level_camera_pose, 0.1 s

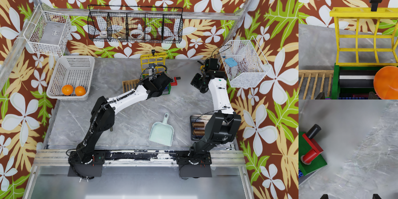R 294 793 548, -10 90 43, 84 31 -44, 45. L 23 780 599, -17 45 87, 98 3 18, 45. Camera 981, 2 87 49, 100 -2 0
R573698387490590543584531456045 L506695400483545587598503518045

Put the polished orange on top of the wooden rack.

R573698387489590543584531456046 L501697391485558580598501518045
